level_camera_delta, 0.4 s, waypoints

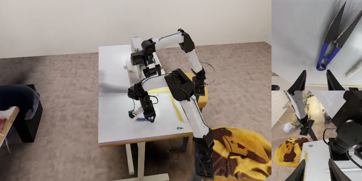R 116 659 934, 27 43 -86, -95 28 -15, 49. L 94 862 849, 29 96 1, -15 3 99, 42. Camera 885, 0 61 79, 100 0 0

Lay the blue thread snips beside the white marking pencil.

R500500500500500500501 L498465501503500502501
